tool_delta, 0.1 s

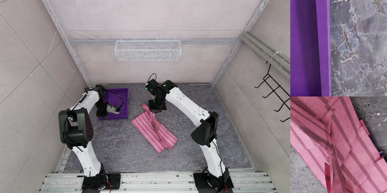R 55 639 402, -18 98 6, 98 18 8, 11. L -278 720 426, -1 100 2, 5 2 -100, 48. Camera 801, 0 77 64, 100 0 0

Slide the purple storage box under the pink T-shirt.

R495527426509512517489 L518494513496501499497
